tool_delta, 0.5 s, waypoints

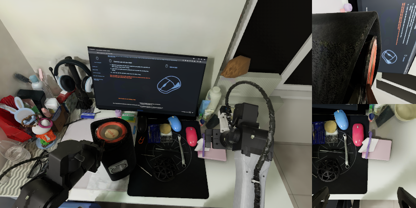R 252 561 316, 3 87 49, 100 -1 -4, 93. L -183 554 290, 24 48 84, 13 -88 46, 9. Camera 872, 2 75 66, 100 -2 0

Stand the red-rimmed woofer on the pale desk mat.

L497564466478500501491
